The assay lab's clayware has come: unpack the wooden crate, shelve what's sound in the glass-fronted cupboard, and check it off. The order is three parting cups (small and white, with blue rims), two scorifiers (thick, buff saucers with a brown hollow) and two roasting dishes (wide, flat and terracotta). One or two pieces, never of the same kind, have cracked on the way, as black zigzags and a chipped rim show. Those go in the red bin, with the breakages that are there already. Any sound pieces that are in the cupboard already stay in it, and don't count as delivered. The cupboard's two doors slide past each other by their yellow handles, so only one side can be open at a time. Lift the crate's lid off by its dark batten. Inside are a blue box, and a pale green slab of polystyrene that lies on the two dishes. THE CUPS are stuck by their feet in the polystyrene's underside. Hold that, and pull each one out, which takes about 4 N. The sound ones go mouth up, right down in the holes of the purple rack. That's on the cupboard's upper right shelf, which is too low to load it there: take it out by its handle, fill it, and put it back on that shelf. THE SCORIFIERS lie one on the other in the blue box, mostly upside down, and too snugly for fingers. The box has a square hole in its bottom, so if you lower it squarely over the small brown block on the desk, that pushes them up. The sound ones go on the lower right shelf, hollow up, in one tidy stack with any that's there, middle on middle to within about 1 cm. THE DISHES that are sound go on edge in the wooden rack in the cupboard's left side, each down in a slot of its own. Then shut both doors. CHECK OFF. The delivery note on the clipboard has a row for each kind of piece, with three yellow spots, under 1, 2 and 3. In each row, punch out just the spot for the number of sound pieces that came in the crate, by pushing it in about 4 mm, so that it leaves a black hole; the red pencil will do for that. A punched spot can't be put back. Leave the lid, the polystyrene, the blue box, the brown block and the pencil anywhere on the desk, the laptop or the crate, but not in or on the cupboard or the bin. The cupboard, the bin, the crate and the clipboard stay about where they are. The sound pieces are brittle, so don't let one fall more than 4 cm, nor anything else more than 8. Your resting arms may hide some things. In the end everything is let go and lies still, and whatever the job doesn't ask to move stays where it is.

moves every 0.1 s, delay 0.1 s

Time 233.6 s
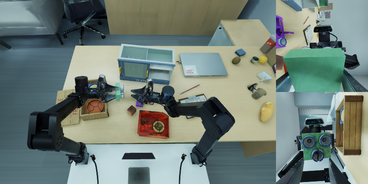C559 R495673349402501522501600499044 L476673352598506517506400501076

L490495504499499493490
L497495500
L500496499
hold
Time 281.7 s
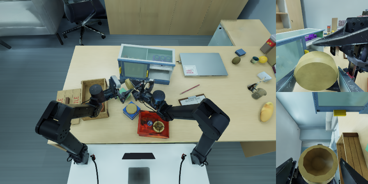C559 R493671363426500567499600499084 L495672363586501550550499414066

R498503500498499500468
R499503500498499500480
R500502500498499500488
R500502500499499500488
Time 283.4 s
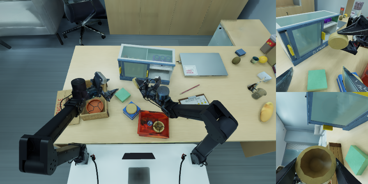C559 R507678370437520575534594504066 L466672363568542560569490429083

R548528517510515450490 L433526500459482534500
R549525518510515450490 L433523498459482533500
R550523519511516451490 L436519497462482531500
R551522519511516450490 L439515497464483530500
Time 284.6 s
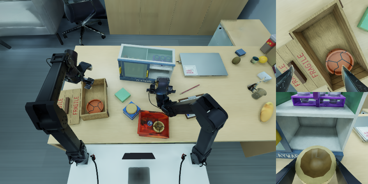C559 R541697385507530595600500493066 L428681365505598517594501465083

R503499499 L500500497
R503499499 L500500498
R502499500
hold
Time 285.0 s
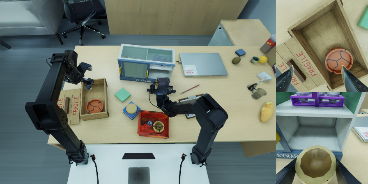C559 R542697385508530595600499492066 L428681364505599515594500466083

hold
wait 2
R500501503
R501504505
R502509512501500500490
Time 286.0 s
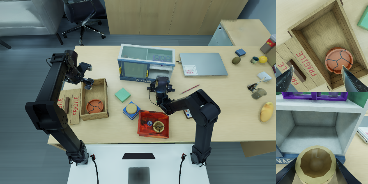C559 R543702393510528596600498490066 L428681364505599515594500466083

R502503532
R501502530
R501505527
R501508520
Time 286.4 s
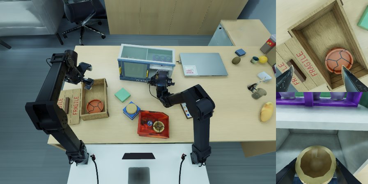C559 R545702406510527596599499490066 L428681364505599515594500466083

R500508514
R498508506
R498506502
R498504501500499500514
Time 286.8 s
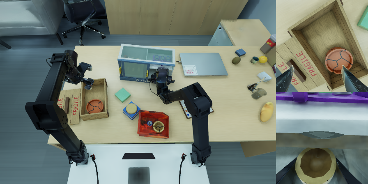C559 R545704409510527596599498490066 L428681364505599515594500466083

R498503501500499500509
R498502500499499500506
R498502500
R499503500
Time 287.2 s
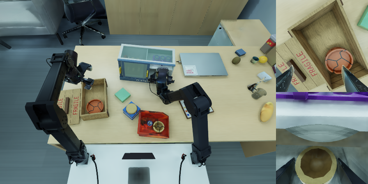C559 R545704409510527596599498490075 L428681364505599515594500466083

R499502500
R499502500
hold
hold
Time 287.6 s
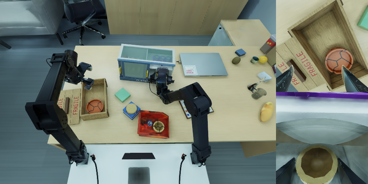C559 R545705409509528596600498491075 L428681364505599515594500466083

hold
R499500496
R499499492
R497497477
R495492464
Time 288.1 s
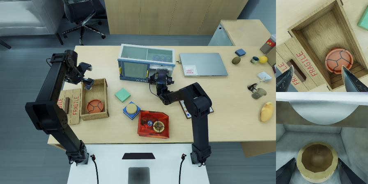C559 R545706405509529595600497492075 L428681364505599515594500466083

R496486453502500506500 L507501497499503500500
R499482447501499510500 L515502495499506501500
R507475452500497523510 L534505487498515502500
R513472459498494532510 L548507481498521503500
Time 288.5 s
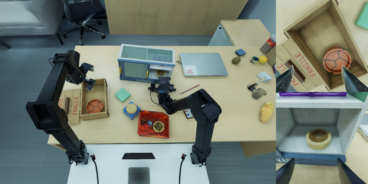C559 R544700386502531595599509495078 L434682362505599513591501459083

R517471465496491542506 L560507477498527503500
R517472467494489546500 L563508475498529504500
R506472463493488548500 L565509474498531504500
R496473458492487548500 L565509474498531504500
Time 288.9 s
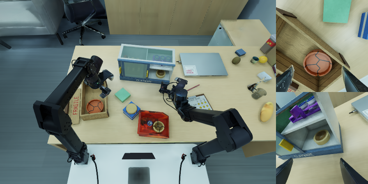C559 R553686374475530592580560502084 L459685354505600508570502429083

R481473451492486549500 L565510475497531504500
R471472447492486549500 L565511475497530505500
R469473449492488546500 L560509476497528504500
R471473452493489543500 L555508477497526504500
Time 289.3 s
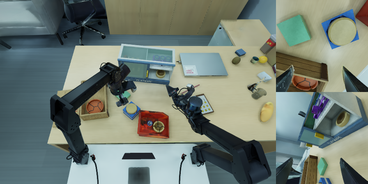C559 R545675355447515583532595504084 L485689346502600502537502407083

R479479466495493532500 L538506484498519503500
R486485478496495522500 L525504489498514503500
R495493491498499511500 L509501495499507502500
R499497497499500505500 L502501498500503501500
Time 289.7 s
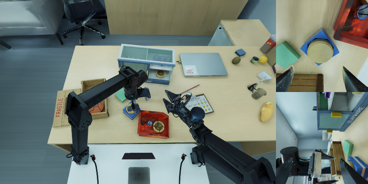C559 R539669344437502578502600499084 L497690342499600500519500402083

hold
hold
hold
hold
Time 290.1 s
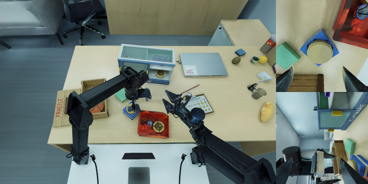C559 R539669344438502578501600498084 L496690342499600500519500402083

hold
hold
hold
L500504500
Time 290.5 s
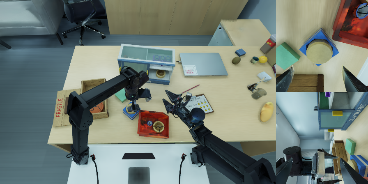C559 R539669344438501578500600498084 L496691342499600500518500402083

L500510500
L500522500
L501530500
L501530501
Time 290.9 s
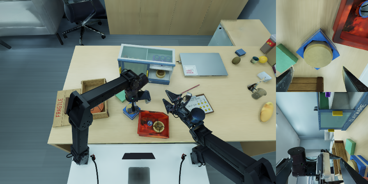C559 R539669344438501578500600498084 L496698341498600499518500402083

L502527502
L502519502
L501513502
L501506502500500500469
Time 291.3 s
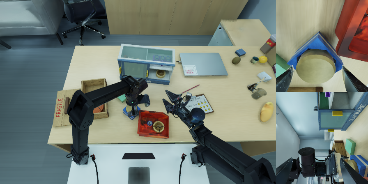C559 R539669344438501578500600498084 L496705341499600500518501402083

L500504501499500500469
L499503501499500500480
L500502500499500500487
L500502500499500500487
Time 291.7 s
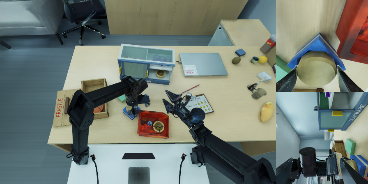C559 R539669344438501578500600498084 L496705341499600500518500402066

L500502500499499500487
L500502500
L500502500
L500502500
hold
L500498500
L500494500
L500485500501500497490
L499476501503499493490
L497468505507497481490
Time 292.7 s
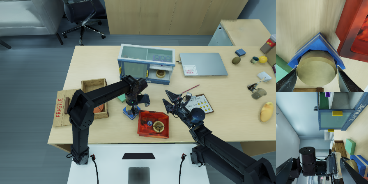C559 R539669344438501578500600498084 L496702341502600500519500402066

L495467508510495472490
L495467513513493462490
L498467515516493455490
R491501501 L500466516517493452490
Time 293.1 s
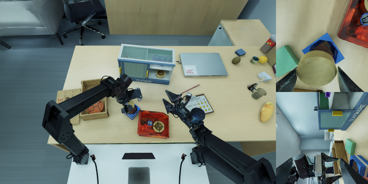C559 R539669344438501578500600498084 L491693343541590516530504405066

R483502503 L501463518518494451490
R464503507 L504460524519493451490
R449500511 L508457528519493450490
R442499512503502501500 L514456535519493453490
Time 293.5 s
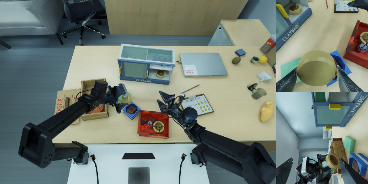C559 R525673345436505577502600496084 L490685350578549539544503410066

R443498513504502501500 L517455538518494456490
R458498511503502501500 L515461531515495467490
R472498508 L510466522512497476490
R488497505 L505474511509498487490
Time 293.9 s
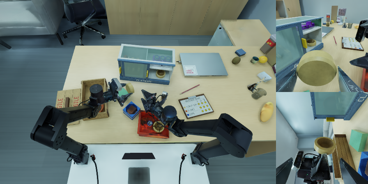C559 R508674349437502578501600498084 L494677362586508550550498414066

R496498502 L502483504505499494490
R500497501 L501486501504500497490
R499498501 L500489502503500498490
R499498500 L500489502504500498490
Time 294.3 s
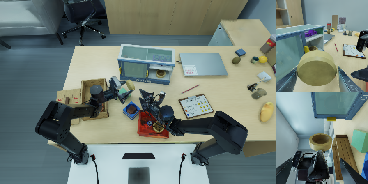C559 R507673349438502578501600498084 L495675363586504550550498414066

L501490501503500498490
L501492500502500498490
L500495500
L500496500
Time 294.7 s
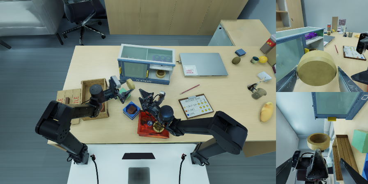C559 R506673349438502578501600499084 L495673363586501550551499414066

hold
hold
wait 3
R498500505
R495500509500499500500
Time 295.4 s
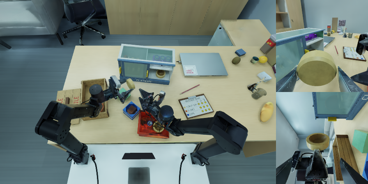C559 R506672349438501578501600499084 L495673363586501550550499414066

R489502517
R484503522499497499500
R481501525500497500500
R480502526
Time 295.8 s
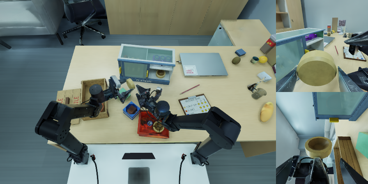C559 R501672357437501578501600500084 L495672363586501551551499414066

R483504522
R485503517
R491503510
R495503506
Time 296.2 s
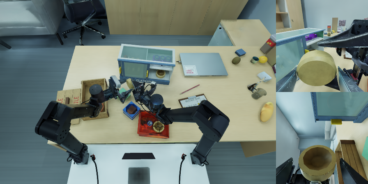C559 R495672364437500578501600500084 L495672363586501551551499414066

R498503503499499499469
R498503501499499499469
R499503500499499499480
R499502500499499500488
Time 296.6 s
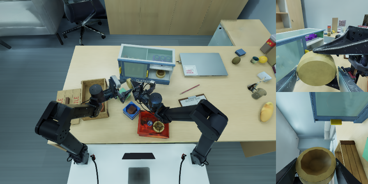C559 R495673365437501577501600499065 L495672363586501551551499414066

R499502500499499500488
R499502500499499500488
R499502500
R499502500
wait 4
L500500500501500500515
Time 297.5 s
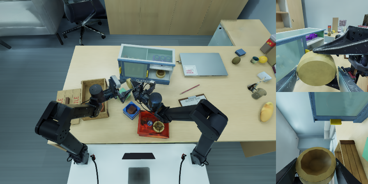C559 R495673365436502577501600499065 L495673364586501551551498414066

L500500499501500500515
L500500499500500500512
R502496501 L499503500
R505495502 L492503497
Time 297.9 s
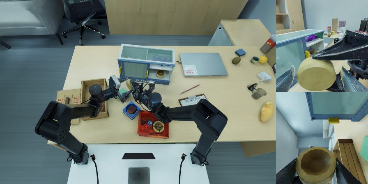C559 R494674365435503576502600497065 L495672363586500551551499414079

R507496503 L484503493
R515498506503502496490 L466504491493497506500
R521500509504503491490 L453505491488494511500
R531506513506507479490 L442511497477488520500
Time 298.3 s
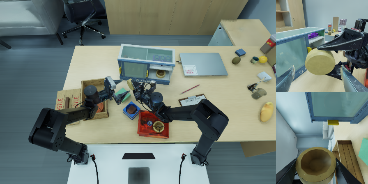C559 R498674367437504577506600500065 L484670360584507554554498416080

R537514514507510468490 L439520502468485527500
R543520515509512459490 L435523505462482532500
R547523516510514454490 L433528503459481534500
R549524516510515451490 L431527501458481535500
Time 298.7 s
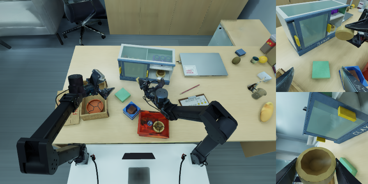C559 R513680373453519586548587507065 L460673364560555558574488434080

R550522516511515450490 L430525499459481535500
R550521516511515450490 L434520498462482532500
R550521517511515451490 L437517497464483530500
R547518516510515454490 L453512495472487523500
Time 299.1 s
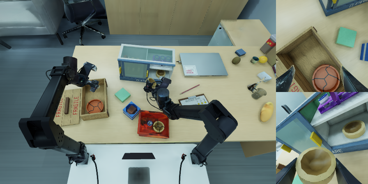C559 R530689380482525595590543505065 L436678367520593532591495458080

R543513514510514458490 L467509492479490516500
R532507510508510469490 L484504492489495508500
R523502506506507478490 L493503493494497504500
R511498503504504489490 L497501494497499501500
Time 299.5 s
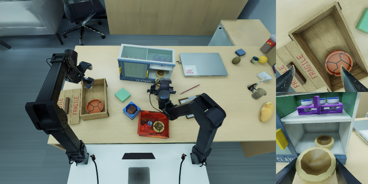C559 R542694384503518598600503496065 L428680365506598517594500465080

R506498501502502495490 L498501496
R503498500 L498501496
R503499500 L498501496
R502499500 L498501497
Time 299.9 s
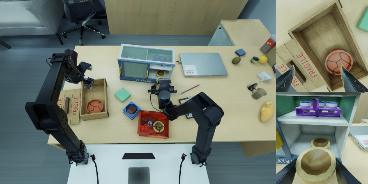C559 R543694385505516599600499495065 L428681365506598516594500466080

R502499500
hold
hold
hold
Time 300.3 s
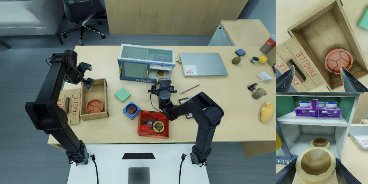C559 R543694385505516599600499495065 L428681364506599515594500466080

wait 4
R501501504
R501503508501500501490
R501506518
R501507525502500501490
R501505532
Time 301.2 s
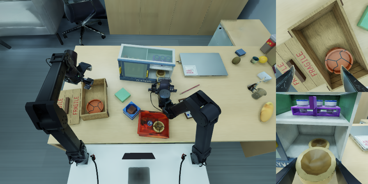C559 R544696391507515599600500493065 L428681364506599515594500466080

R501503535
R500502536
R500505534
R500507526
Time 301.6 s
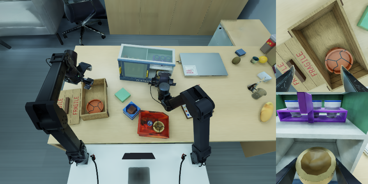C559 R545696404507513599600501493065 L428681364506599515594500466080

R499507519
R499507510
R497506505
R497503502499498500514
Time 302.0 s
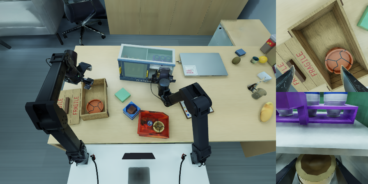C559 R546698409507514599600501493065 L428681364506599515594500466080

R497502502500499500509
R497502501500499500506
R499502501
hold
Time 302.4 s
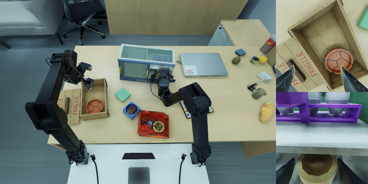C559 R545698409506513599600501493075 L428681364506599515594500466080

R499502500
R499502500
hold
R499501497
R498500493
R497499479
R496493468
R490487458501500501500
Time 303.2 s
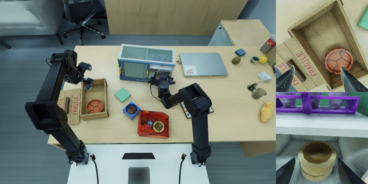C559 R545700402506515599600499494075 L428681364506599515594500466080

R486484453500501501500
R471482462497503502470
R461483473495505502470
R454487485492505501482
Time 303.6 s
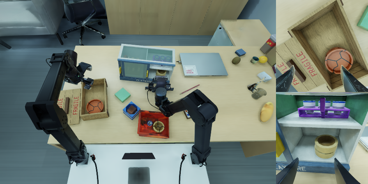C559 R534693388507517598600501493047 L428681364506599515594500466080

R454490492490506500500
R467493496492505499500
R480498496494504499500
R494504502496503498500
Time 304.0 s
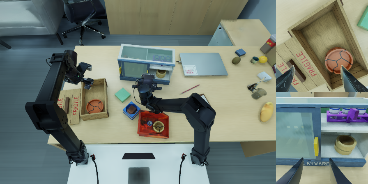C559 R519688385510525596599500490045 L428681364506599515594500466080

R502503508498503499500
R505502516
R506501522
R507501521
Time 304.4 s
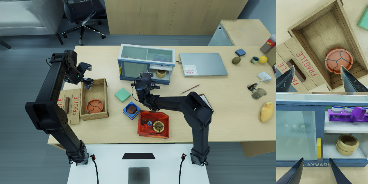C559 R519689391513526596599500487045 L428681364506599515594500466080

R508501518
R515501510499499500477
R520500503499499500477
R533499496500499500487
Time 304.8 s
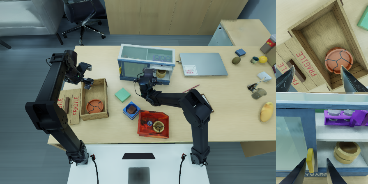C559 R524691396512528595599499488024 L428681364506599515594500466080

R544497492
R556497491
R559497491
R555497492
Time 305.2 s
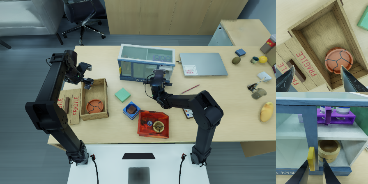C559 R543691393511528595599499489023 L428681364506599515594500466080

R551497492
R538497494
R529497495
R516497497
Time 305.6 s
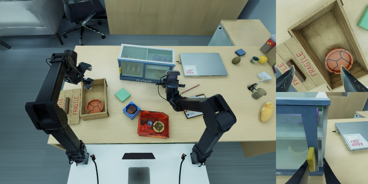C559 R558691392511528595599500489023 L428681364506599515594500466080

R511497498
R506497499
R506497499
R505497496501503500500
